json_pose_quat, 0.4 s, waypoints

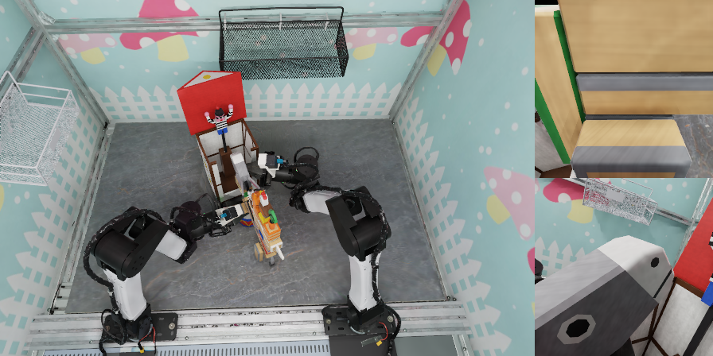R 383 21 227, 9 98 15, 94 -13 30, 0. L 319 13 93, 44 -89 -14, -84 -36 -41, 30. Camera -105 -27 986, 51 -3 -86, -3 -100 2
{"right": {"position": [0.383, 0.021, 0.227], "rotation": [0.417, -0.409, -0.509, -0.632], "gripper": 0.000}, "left": {"position": [0.319, 0.013, 0.093], "rotation": [0.218, 0.543, -0.524, 0.618], "gripper": 0.030}}

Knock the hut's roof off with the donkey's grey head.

{"right": {"position": [0.378, 0.023, 0.240], "rotation": [0.414, -0.403, -0.504, -0.642]}, "left": {"position": [0.316, 0.015, 0.076], "rotation": [0.224, 0.566, -0.527, 0.593], "gripper": 0.000}}
